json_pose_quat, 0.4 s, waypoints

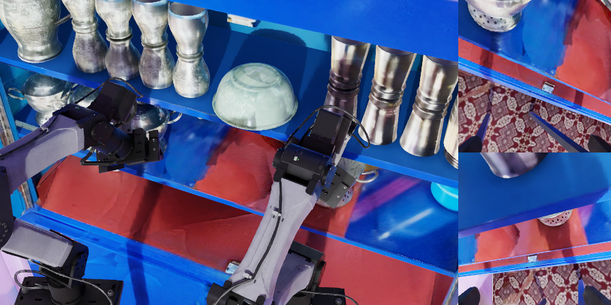R 145 -255 243, 72 -10 -69, -44 -83 -33, 92. L 250 107 165, 51 -27 -82, -1 -95 31, 92. Camera -654 -126 1013, 74 3 -67, 4 -100 0
{"right": {"position": [0.145, -0.255, 0.243], "rotation": [0.066, -0.875, 0.282, -0.387], "gripper": 0.092}, "left": {"position": [0.250, 0.107, 0.165], "rotation": [0.151, 0.952, 0.038, 0.262], "gripper": 0.092}}

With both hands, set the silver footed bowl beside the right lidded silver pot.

{"right": {"position": [0.155, -0.321, 0.168], "rotation": [0.082, -0.736, 0.456, -0.493]}, "left": {"position": [0.268, -0.042, 0.107], "rotation": [0.338, 0.883, 0.083, 0.316]}}
